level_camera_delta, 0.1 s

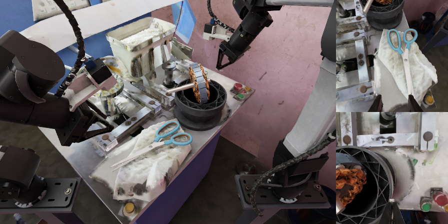R 173 351 559, -34 92 17, 64 10 76, 4. L -131 309 272, 56 72 40, 58 0 -81, 33. Camera 506, 0 71 70, 100 -1 0

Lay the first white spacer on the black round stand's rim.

R495491496506505502496 L500500500500500500501
